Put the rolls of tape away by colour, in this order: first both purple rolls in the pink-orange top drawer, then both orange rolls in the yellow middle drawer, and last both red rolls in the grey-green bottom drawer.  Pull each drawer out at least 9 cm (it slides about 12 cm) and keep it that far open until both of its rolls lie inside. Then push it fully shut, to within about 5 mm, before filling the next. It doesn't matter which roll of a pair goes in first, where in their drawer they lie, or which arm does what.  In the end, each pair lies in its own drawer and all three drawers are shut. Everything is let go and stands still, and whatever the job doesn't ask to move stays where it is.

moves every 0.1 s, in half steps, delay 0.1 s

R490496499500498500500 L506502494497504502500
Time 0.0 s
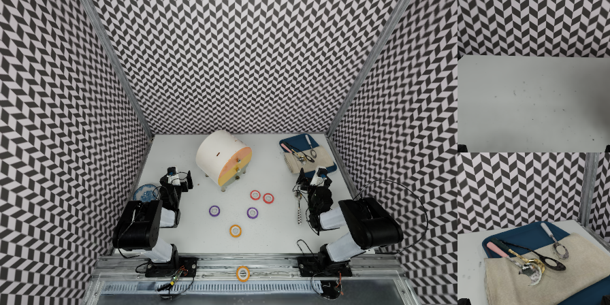C551 R593687374520506598598502480090 L435693376496517599600500504090

R480492497499496498500 L511504487493508504500
R459482493495488496500 L523506471484520509500
R440472490494482494500 L534506458478532514500
R429466487491478491495 L543512449471540518500
R426474486487478489495 L546530442466544521500
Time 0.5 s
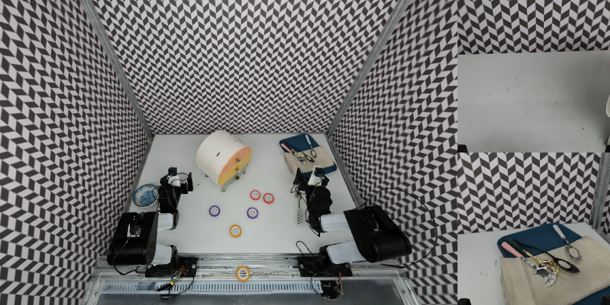C551 R585683372511506599599501489088 L438690372505521598600505494090

R425480489483478486487 L550546438457546522500
R427482488481478486490 L552550437455548523500
R428484485480478484485 L552542437455548523492
R429480483480478484490 L552530437460550522492
R429480483481476486485 L552526432460548522492
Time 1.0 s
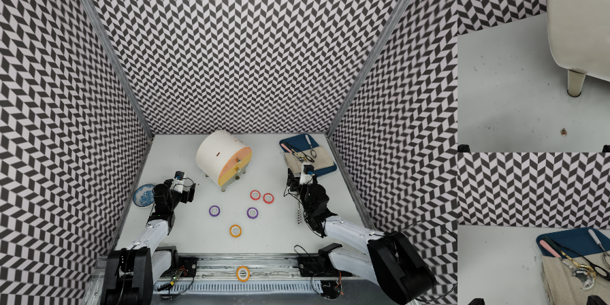C551 R570677369495512599600496505069 L445695363523541588594513470085

R430480482481476486490 L551526428459548521500
R428480481483474489490 L554524424459546521494
R424478478483470491495 L558520420459546521500
R421474478484468493500 L562516415458546519500
R418468477485466494500 L559514412458544519500
